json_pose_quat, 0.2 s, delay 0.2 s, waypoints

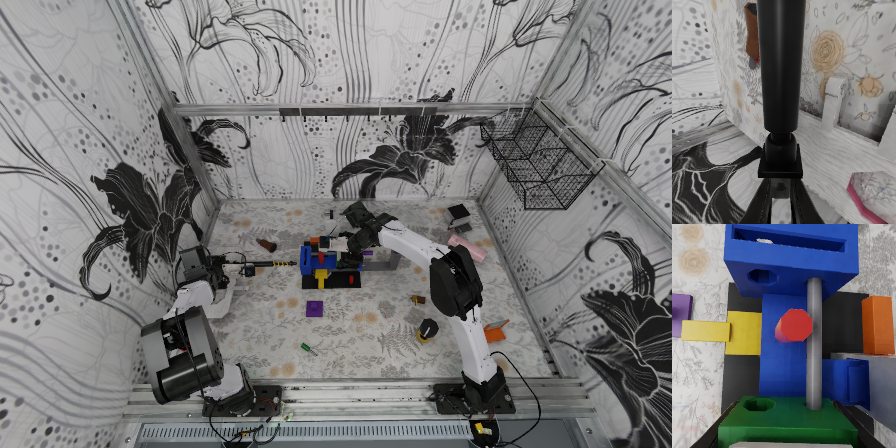R 394 46 94, 9 51 -85, 99 3 13, 66. L 362 417 104, 72 2 -70, -70 -1 -72, 12. Camera -129 58 895, 64 0 -77, -1 -100 -1
{"right": {"position": [0.394, 0.046, 0.094], "rotation": [0.147, -0.659, -0.701, -0.229], "gripper": 0.066}, "left": {"position": [0.362, 0.417, 0.104], "rotation": [0.283, -0.656, 0.646, -0.269], "gripper": 0.012}}

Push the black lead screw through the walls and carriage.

{"right": {"position": [0.394, 0.046, 0.096], "rotation": [0.196, -0.672, -0.689, -0.188], "gripper": 0.025}, "left": {"rotation": [0.280, -0.657, 0.647, -0.266], "gripper": 0.000}}
